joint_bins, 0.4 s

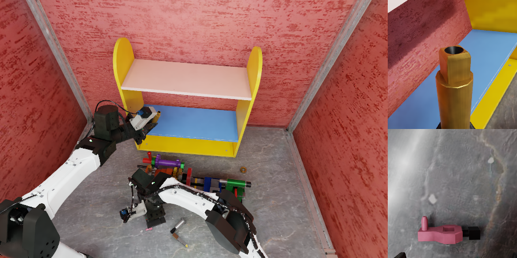R joints 60 128 104 -54 -16 -57, 203 131 60, -13 30 -94, 88 48 3, 86. L joints -12 91 77 -6 30 31, 457 123 318, 69 -66 -30, -72 -60 -34, 18. Camera -60 -33 882, 66 0 -75, 4 -100 3

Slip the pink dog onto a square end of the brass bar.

130 132 123 131 129 130 235 128 128 128 128 128 128 0
